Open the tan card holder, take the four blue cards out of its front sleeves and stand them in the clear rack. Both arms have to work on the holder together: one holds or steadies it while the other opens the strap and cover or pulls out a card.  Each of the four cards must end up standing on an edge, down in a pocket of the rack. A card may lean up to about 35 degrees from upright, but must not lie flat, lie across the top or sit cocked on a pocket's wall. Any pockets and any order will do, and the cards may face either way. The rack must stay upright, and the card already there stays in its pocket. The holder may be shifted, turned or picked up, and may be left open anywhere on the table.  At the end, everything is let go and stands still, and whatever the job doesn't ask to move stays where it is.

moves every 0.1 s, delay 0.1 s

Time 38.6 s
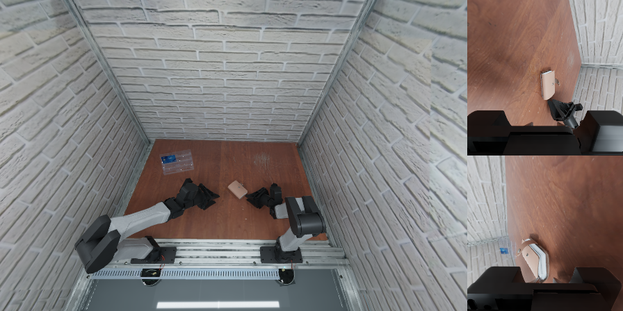C551 R524724353443554562536584460025 L483701339558560555546420538044

L495507496493497501500
L495508496494498501500
L495508496494498501500
L495508496494498501500
L495507497495498501500
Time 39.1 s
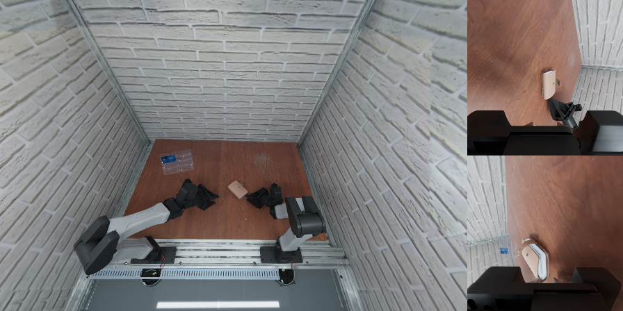C551 R524724353443554562536584460025 L483701338558561554545421541044

L496505497496499501500
L498503498
hold
hold
hold
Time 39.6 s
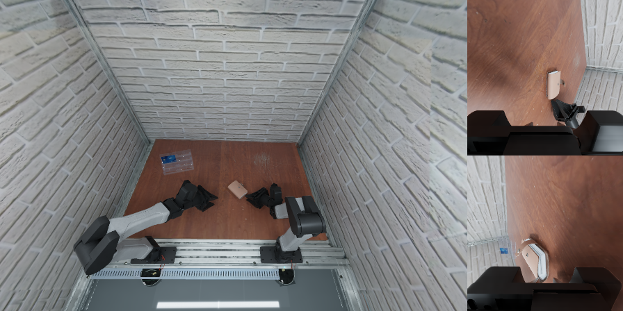C551 R524724352443554562536584460025 L481703337556564552546423545044

hold
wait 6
R502501504500500500475
R503502508500500500475
R504502512500500500488
R503498517
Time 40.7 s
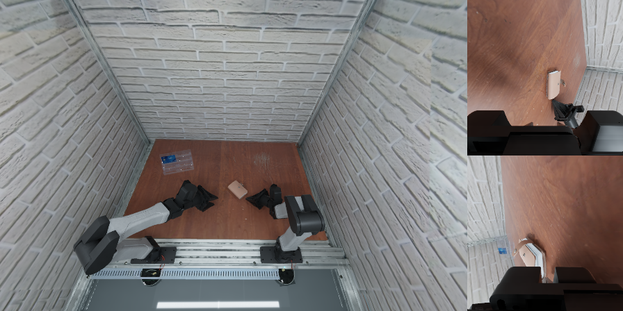C551 R523727351443556560536583457000 L481703337556564552546423545044

R501493522504500500500
R501491524505500500500
R499492521504500500500
R496492519504500500500
R497492516504500500500
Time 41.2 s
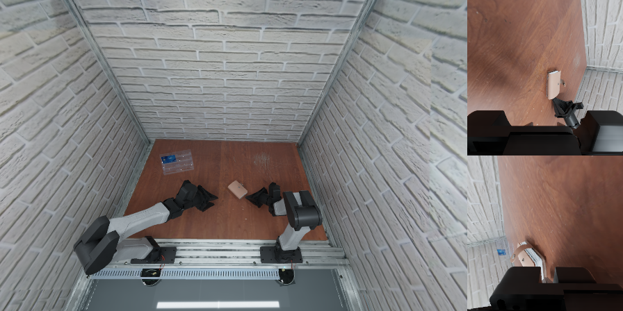C551 R523727355442556560536583458000 L481703337556564552546423545044

R499492514503501500500
R499488514503501500500
R498483516503501500500
R495477517503501500500
R493472518504501500500
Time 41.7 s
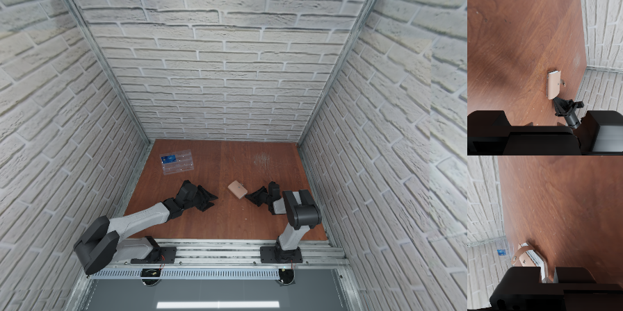C551 R522726356442556559537583457000 L481703337556564552546423545044

R488469518504502500500
R485469519504503499500
R482472512503504499500
R481473507503505499500
R481476502502506499500
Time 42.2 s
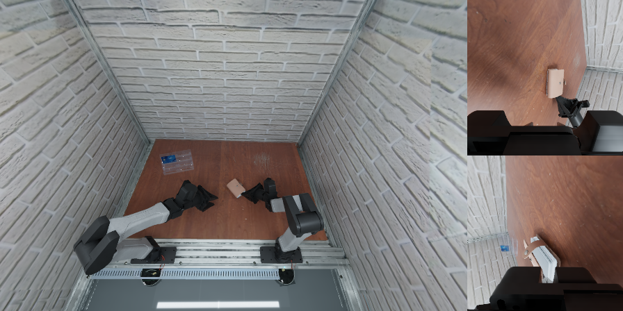C551 R514720356440556558538583460000 L481703337556564552546423545044

R480480499502506499500
R482488496497509495500
R484495493492512491500
R487501492492513492500
R489503495495512493500
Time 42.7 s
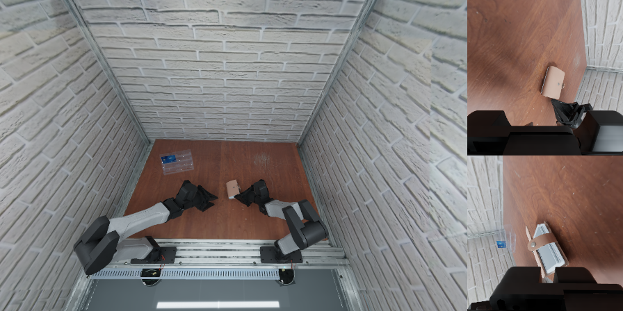C551 R504719349444563554543578454000 L481703337556564552546423545044

R497499505499511496500
R498500506499510496500
R498501506499508496500
R497501505499506496500
R496503505498505496500
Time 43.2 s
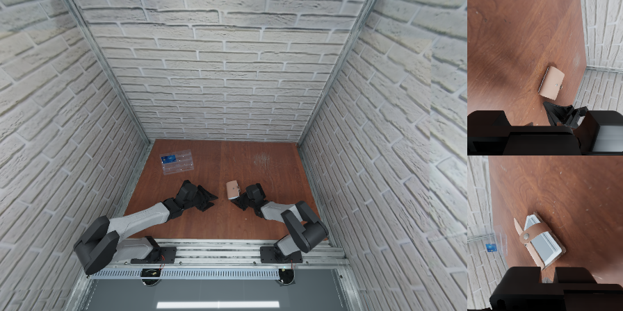C551 R501722345450568554545573449000 L481703338557564553546423544044

R498504508498505496500
R497503509498505496500
R497499510500505498500
R497498511501504499500
R498499512502504499500
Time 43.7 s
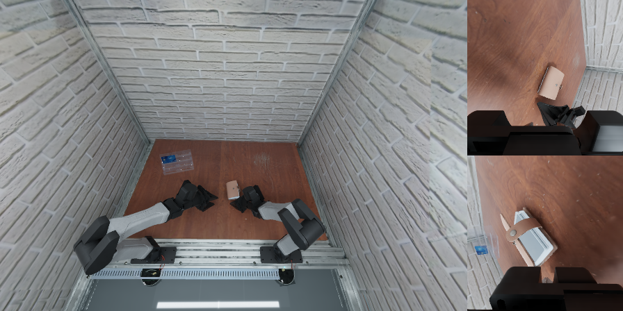C551 R500726344454573551547569445000 L482703338557563553545423544044

R497500512502504500500
R497497513503504500500
R496493514504503501500
R496490515506503502500
R496489515506503502500
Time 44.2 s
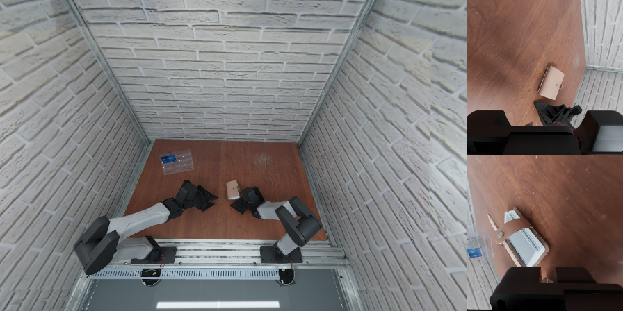C551 R501729343456575549548566442000 L482703338557563553545423544044

R496489515506503502500
R496490514505503502500
R496491513504503502500
R496491511504502501500
R497493508503501501500
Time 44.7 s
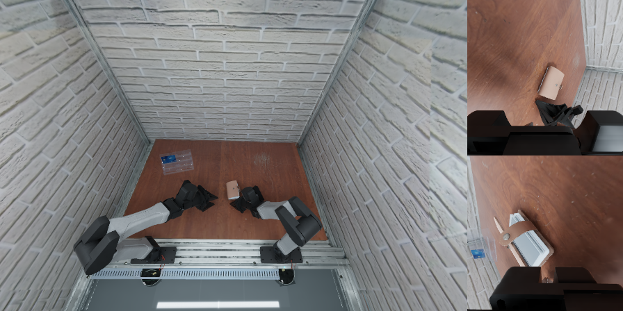C551 R500727346456573553546569444000 L482703338557563553545423544044

R498496504
hold
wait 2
R502496497501493502500
R504492494503485504500
R507488493504479505500
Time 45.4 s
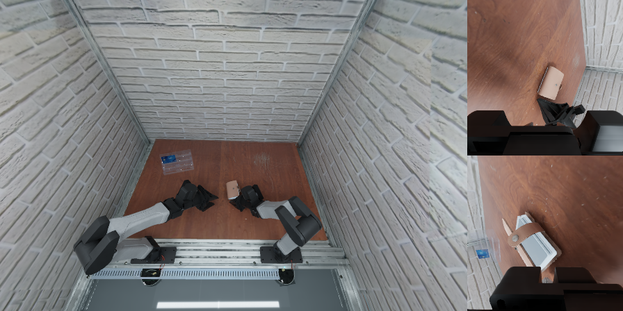C551 R500726347454571553547570446000 L482703338557563553545423544044

R510486493506474506500
R519483493505478505500
R524481493504483504500
R520483492503487503500
R518488492501489502500
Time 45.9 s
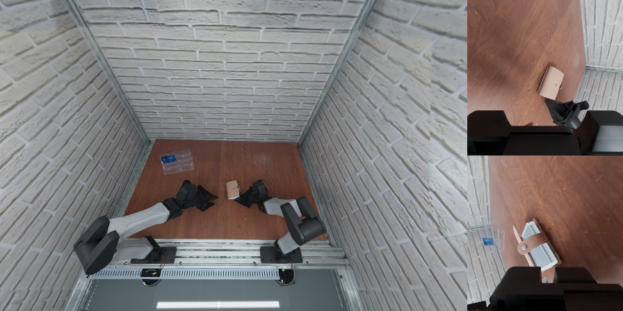C551 R509721349443566550550576458000 L482703338557563553545423544044

R517494492499491501500
R518497494498493501500
R514498494498494500500
R509498495499494501500
R506499496499494501500
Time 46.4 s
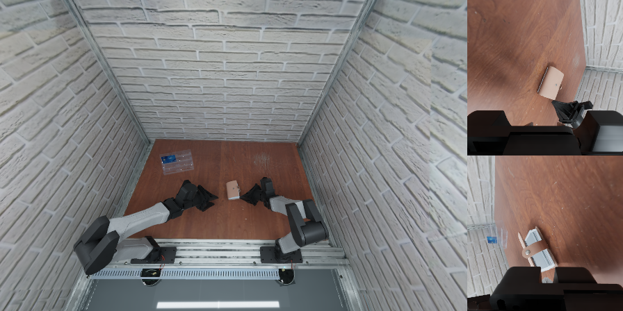C551 R514720351441565548551576461000 L482703338557563553545423544044

R506501498498495501500
R506503499497496500500
R506505498496496500500
R506506497496497500500
R506506496496497501500
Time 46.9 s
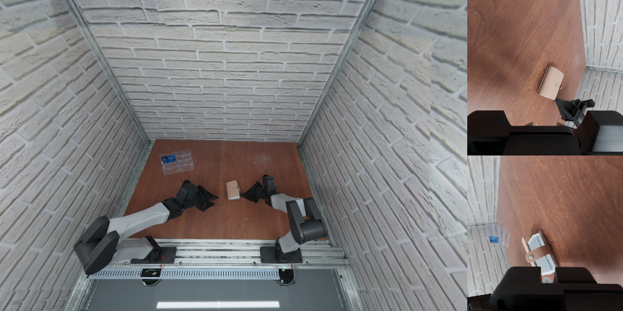C551 R516719354440564548552577463000 L482703338557563553545423544044

R504505493496497501500
R502504492496497501500
R501503492497497501500
R501503492497497500500
R501503492497497500500
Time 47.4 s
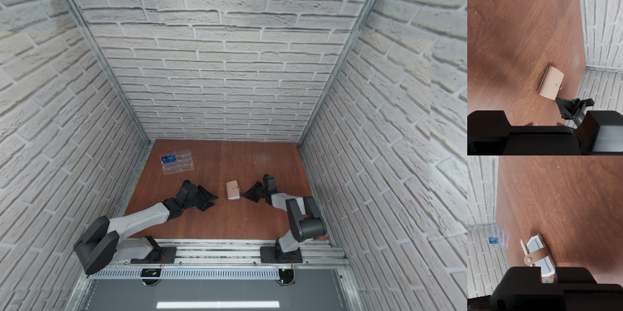C551 R517720354440564548552577462000 L482703338557563553545423544044

R501503493497497500500
R501502495498498500500
R501501497
hold
hold
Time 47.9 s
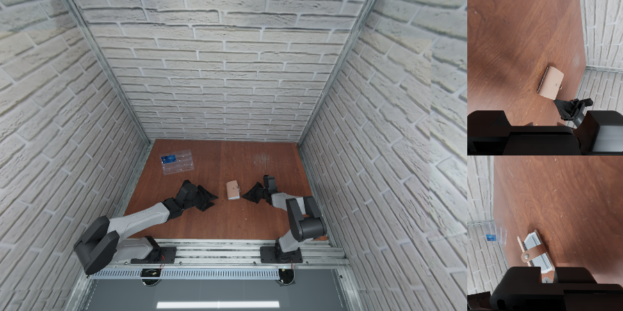C551 R517721352438565544553576462000 L482703338557563553545423544044

hold
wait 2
R506499506500494500500 L505512508501499500492
R512499510500487500500 L510524516501498500492
R512499510500486500500 L510526516500498500483
R513501505500481500500 L511530518500497499483
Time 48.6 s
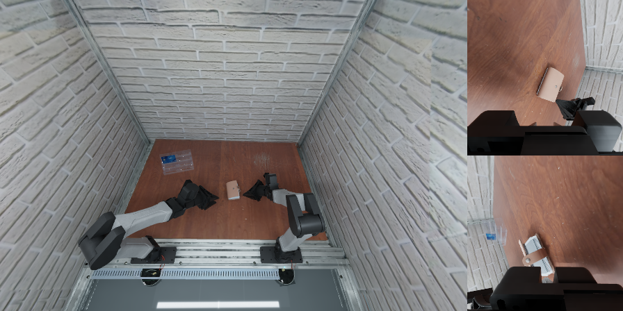C551 R520719358436565541555576466000 L484708340556564552546424545030

R512503498498476500500 L514526521503496498483
R515504499497473501500 L516528525503497498492
R518504500498472501500 L516529526502497498490
R517503496497470501500 L518521528503497497500
R516503493497470501500 L518516529504497496500
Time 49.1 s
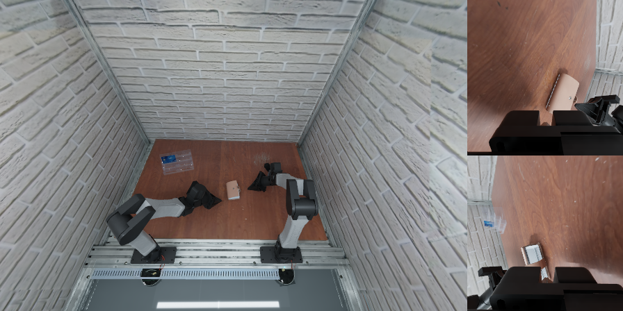C551 R527719365427565523562576484000 L489721347555565552547424546000

R510503487496477501500 L518512523503498497500
R505502481496486501500 L517513516501499499500
R500502478495492501500 L516511509
R499502484496496501500 L517511504499501500500
R499502490497497500500 L516511501
